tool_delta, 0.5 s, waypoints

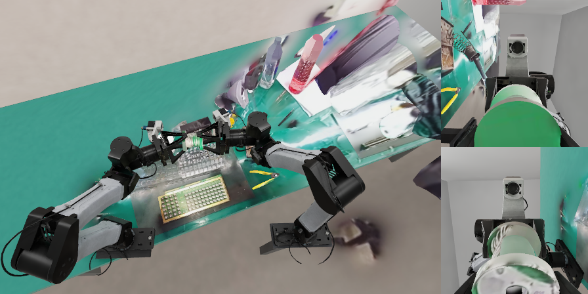R -51 661 378, -100 1 -7, 1 100 -2, 66. L -105 660 370, 91 2 41, 1 -100 2, 66. Camera 895, 2 88 47, 100 -2 0

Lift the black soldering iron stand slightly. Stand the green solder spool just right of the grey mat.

R499497501501500499459 L501502500499501501522
